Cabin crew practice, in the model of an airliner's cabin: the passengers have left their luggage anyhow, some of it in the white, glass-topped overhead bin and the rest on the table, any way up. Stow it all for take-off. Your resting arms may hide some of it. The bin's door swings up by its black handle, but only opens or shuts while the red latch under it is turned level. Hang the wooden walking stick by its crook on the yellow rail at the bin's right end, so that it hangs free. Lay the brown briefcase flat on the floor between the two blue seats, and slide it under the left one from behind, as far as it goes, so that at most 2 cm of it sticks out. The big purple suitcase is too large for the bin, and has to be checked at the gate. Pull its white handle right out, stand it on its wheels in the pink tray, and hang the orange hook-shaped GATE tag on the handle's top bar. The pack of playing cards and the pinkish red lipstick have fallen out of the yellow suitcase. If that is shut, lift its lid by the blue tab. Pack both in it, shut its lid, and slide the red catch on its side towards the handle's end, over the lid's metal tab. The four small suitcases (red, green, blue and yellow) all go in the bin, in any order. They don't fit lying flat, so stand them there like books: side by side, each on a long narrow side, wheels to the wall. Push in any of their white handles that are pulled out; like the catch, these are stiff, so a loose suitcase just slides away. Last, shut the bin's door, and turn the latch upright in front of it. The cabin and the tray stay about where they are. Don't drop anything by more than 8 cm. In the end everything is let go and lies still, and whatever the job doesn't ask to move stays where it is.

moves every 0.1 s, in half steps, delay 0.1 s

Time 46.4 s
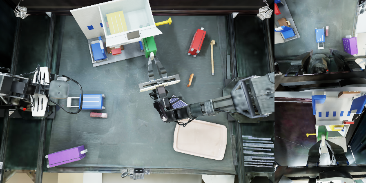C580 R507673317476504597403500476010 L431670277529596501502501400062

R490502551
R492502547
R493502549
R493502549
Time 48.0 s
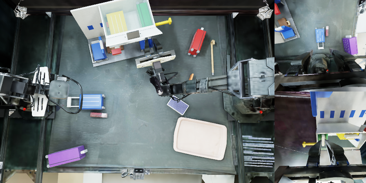C580 R504673339475502597403501475010 L431670277529596501502501400062

R497500507
R499500506
R498500504
R498498504
hold
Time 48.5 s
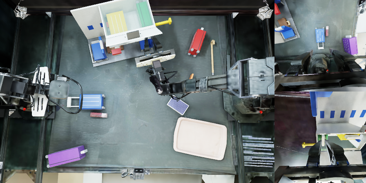C580 R504673340476502597403501476010 L431670277529596501502501400062

hold
hold
hold
R500500500502500499514
R500500500500500500509
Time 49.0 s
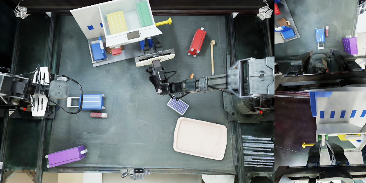C580 R504673340476503597403500476010 L431670277529596501502501400062

R499500498502500499506
hold
hold
hold
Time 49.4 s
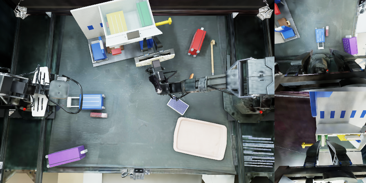C580 R503673340476503597403501476018 L431670277529596501502501400062

R509496464
R515492431502500503500
R515496421498498511500
R510496427493496522500
R502500457486498542500
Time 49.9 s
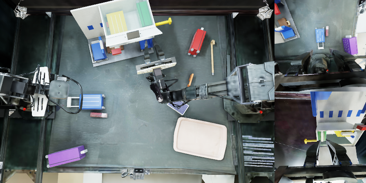C580 R505673331477502597403498477018 L431670277529596501502501400062

R494498477480500558500
R485496486480500565506
R478496486480498568506
R474500484480498568507
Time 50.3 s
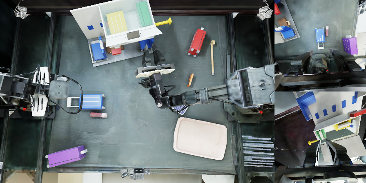C580 R504672328476504597410462479021 L431670277529596501502501400062

R473502482478498567500
R473502482480498565505
R475502481480500568500
R475504481480500568505
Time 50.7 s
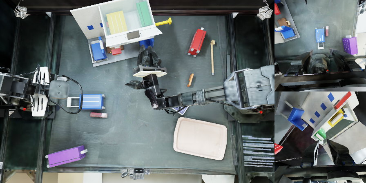C580 R501671327475505597434427487028 L431670277529596501502501400062

R475500481480500568500
R475500481480500568505
R473500482480500568500
R472502481480500568505
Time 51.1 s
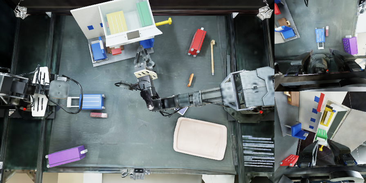C580 R499671326475506597470405498034 L431670277529596501502501400062

R472500481480502568500
R473500480478502569505
R473498480478502569500
R472498481479502571505
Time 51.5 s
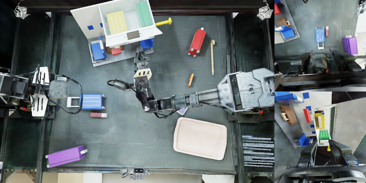C580 R496671324475506597511401509039 L431670277529596501502501400062

R472500481481502570500
R472498481481502570505
R472498481478502569500
R473498480478504569505
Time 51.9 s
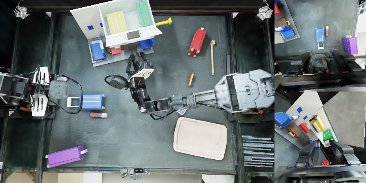C580 R493671323476507597551416519045 L431670277529596501502501400062

R472498478480504568500
R472498481480504568505
R472496481478504569500
R473498482478506569505
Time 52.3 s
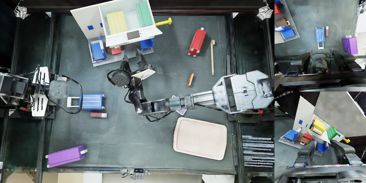C580 R491672322477509597581447524050 L431670277529596501502501400062

R473498480480506568500
R473496480483504559505
R476496480484502550500
R481496484489502537500
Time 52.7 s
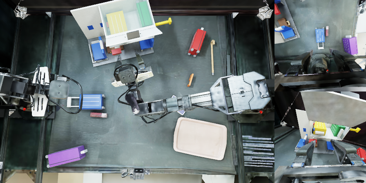C580 R488673321478511597596485523056 L431670277529596501502501400062

R484496484491500526500
R489494488495498513500
R492494489497496507500
R492494489499496506500
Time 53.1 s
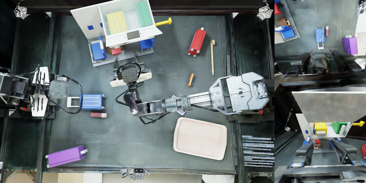C580 R487673320478512597598497522057 L431670277529596501502501400062

R492494489499496506500
R495494489499498506500
R496492491
R495492493
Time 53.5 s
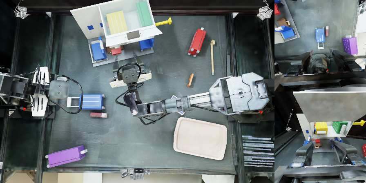C580 R486674319478512597597499523057 L431670277529596501502501400062

R498494497
R500496500
hold
hold
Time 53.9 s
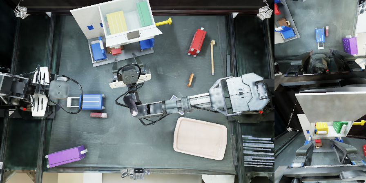C580 R486673319477512597597500523057 L431670277529596501502501400062

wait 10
R494504526498498501500
R487508548
R493508549
R498508556500500500500
R493512546
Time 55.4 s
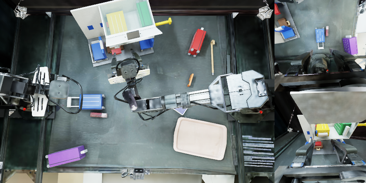C580 R484673324475512596597501525057 L431670277529596501502501400062

R494514543
R500516534
R499516530
R498516528
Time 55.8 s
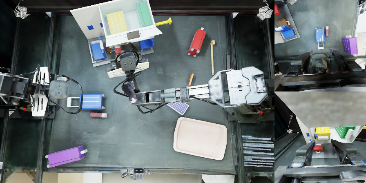C580 R483673329474512596597502526057 L431670277529596501502501400062

R497518527
R498520528
R497518527
R497518524
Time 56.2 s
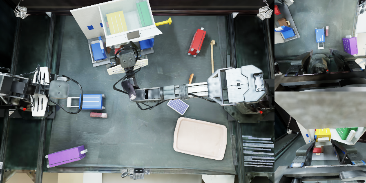C580 R482673332474512596597502526057 L431670277529596501502501400062

R497518524
R501516519
R502516516
R504514517
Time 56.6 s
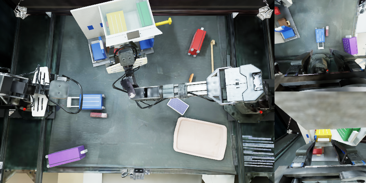C580 R481674333473512596596502527057 L431670277529596501502501400062

R504516517
R504516517
R504516517
R505512514
R502506506
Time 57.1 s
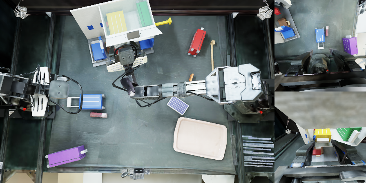C580 R482675335475512596597501525057 L431670277529596501502501400062

R498504497
R497504495
R498500494
hold
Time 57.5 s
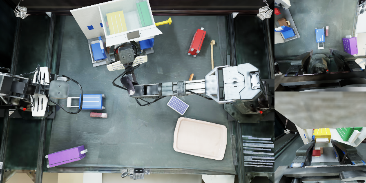C580 R482676336475512596597501525057 L431670277529596501502501400062

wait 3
R499500498500500500477
R499500498500500500477
R500500497500500500487
R500498497500500500490
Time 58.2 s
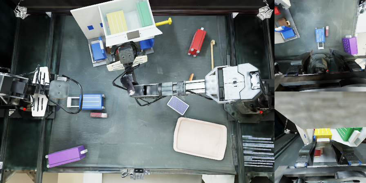C580 R482676336475512596597501525046 L431670277529596501502501400062

R499498498500500500490
R500500500500500500490
R507490475
R517482451503502500490
R522480421
R530482403
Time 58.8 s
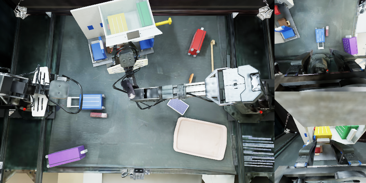C580 R483675331476512596597500524046 L431670277529596501502501400062

R532480399
R532482404
R533484408
R533486411
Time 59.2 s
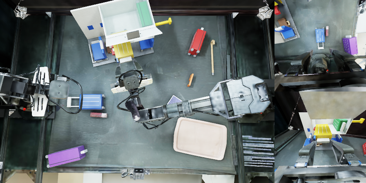C580 R487675313475512596597499525046 L431670277529596501502501400062

R525490414496496501490
R517496417490492497490
R506506435474478487490
R499514457458470476490
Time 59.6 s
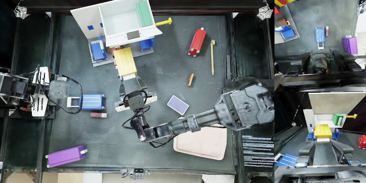C580 R490676296471517594596497529046 L431670277529596501502501400062

R500510468450462474490
R505510472448462475490
R507508475449460482490
R506508474448458485490
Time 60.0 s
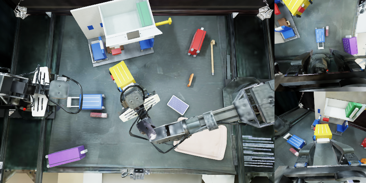C580 R489680288456548576585493553046 L431670277529596501502501400062

R508504470448456492490
R506504467450454499490
R506504459451450507490
R505502455452450515490
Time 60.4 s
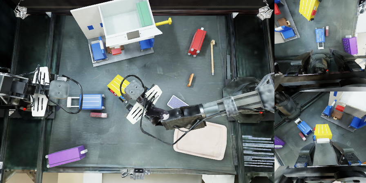C580 R489683281442569543565506576046 L431670277529596501502501400062

R504498451454452528490
R505496448454456539490
R513498435464458550490
R517504427473464556490
